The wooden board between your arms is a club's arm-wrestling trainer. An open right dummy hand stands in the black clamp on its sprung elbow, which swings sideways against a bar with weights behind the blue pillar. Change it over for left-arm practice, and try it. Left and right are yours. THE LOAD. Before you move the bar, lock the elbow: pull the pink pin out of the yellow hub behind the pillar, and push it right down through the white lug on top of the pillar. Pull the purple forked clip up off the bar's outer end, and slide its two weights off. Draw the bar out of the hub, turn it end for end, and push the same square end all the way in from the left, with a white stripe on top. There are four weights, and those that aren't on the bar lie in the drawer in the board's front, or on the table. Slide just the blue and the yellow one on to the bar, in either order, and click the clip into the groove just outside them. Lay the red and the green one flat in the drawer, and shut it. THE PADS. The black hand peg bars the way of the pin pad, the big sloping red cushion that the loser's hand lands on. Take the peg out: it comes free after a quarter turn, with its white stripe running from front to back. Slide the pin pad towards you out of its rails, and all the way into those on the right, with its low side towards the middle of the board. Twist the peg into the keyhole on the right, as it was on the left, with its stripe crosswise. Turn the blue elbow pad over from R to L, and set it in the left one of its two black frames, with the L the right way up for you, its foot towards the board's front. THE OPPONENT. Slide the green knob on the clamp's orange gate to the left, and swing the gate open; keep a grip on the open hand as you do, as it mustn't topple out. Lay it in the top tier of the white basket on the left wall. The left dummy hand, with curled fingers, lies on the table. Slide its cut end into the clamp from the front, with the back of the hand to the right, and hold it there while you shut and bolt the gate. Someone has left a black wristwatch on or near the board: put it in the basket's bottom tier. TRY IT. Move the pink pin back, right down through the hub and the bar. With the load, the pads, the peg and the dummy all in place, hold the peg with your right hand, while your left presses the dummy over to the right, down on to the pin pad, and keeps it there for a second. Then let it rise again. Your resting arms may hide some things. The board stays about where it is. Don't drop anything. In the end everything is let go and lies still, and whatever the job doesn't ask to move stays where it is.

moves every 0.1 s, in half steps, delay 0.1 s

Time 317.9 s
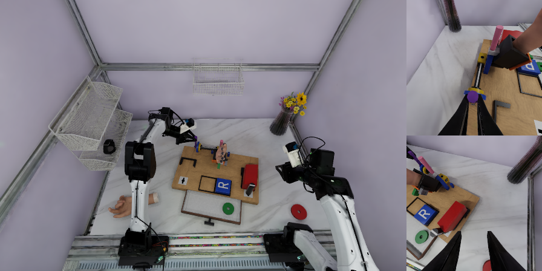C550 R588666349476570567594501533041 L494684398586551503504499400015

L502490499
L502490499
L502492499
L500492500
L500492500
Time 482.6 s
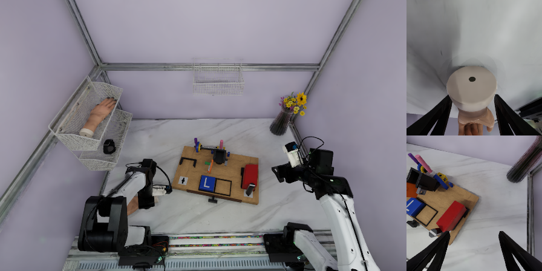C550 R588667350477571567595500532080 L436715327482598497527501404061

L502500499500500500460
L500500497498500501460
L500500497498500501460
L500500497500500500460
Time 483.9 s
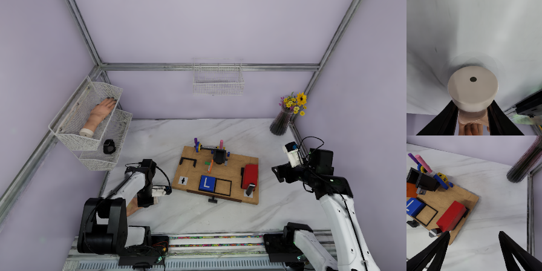C550 R588667350477571567595500532080 L436712326482598494527499404045

L499394511
L500422500
L499452493
L500474490
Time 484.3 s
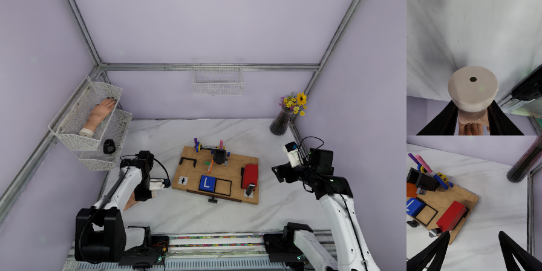C550 R588667350477571567595500532080 L436701328482598498527502404045

L499480498
L499480506
L499480508
L500482510
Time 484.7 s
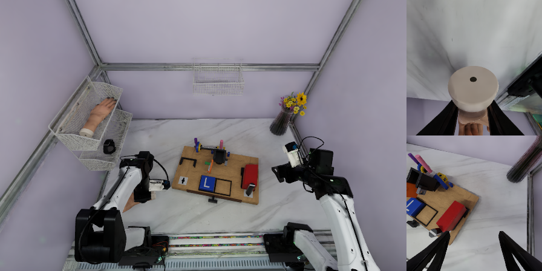C550 R588667350477571567595500532080 L436700326482598494527499404045

L499486508
L499492506
hold
hold
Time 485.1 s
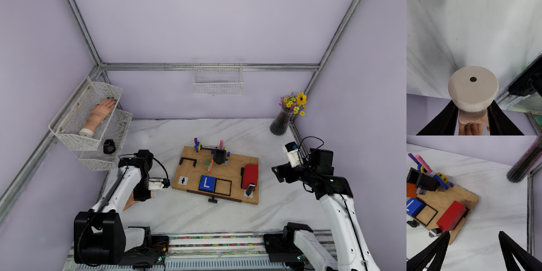C550 R588667350477571567595500532080 L436698327482598496527501404045

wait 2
R475484497494490512500 L517488517512510496490
R448468493489482524500 L532474533524522491490
R424450489484474534500 L545462546533530486490
R412440487483470539500 L551456554539534484490
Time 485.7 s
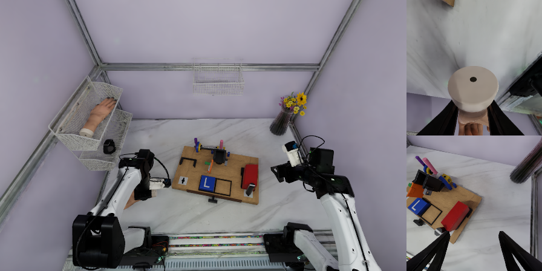C550 R587665349473571566594503535080 L438696328483599499524504403045

R408446482478468543500 L553456555540536483490
R409448476477468545500 L556458553540538483490
R407446475475468546500 L557456551542540482490
R406440473477468545500 L560454555545540482490
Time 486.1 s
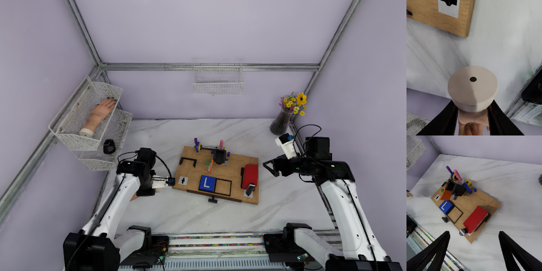C550 R573657349449569552584526548080 L445689333493598520508521402045

R406438473477468545500 L561452553546540481490
R406440473475468546500 L564450554549540481490
R409440473475468546500 L564452551549542481490
R412436474475468546500 L566452550549542481490
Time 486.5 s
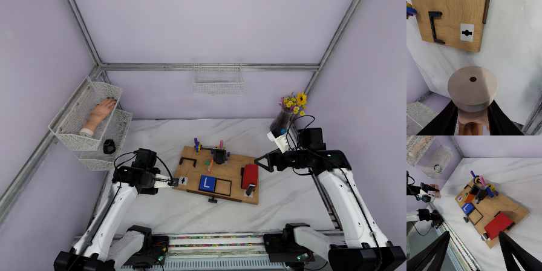C550 R559649347429561536569546556080 L453682337506592538494538408045

R412432474475468546500 L568454548549542481490
R411430477477468545500 L569450550550542480490
R413428478478468546500 L572444550554544477490
R412426481478468546500 L573438549556544477490
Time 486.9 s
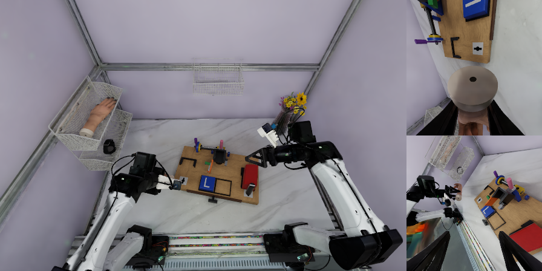C550 R546642345415549518549565559080 L460677339520584550482554417045

R415424484481468546500 L577432548558546476490
R415420484481468546500 L579426547561546476490
R416418486482468548500 L579422544562546475490
R417418487481468546500 L580416541564546474490
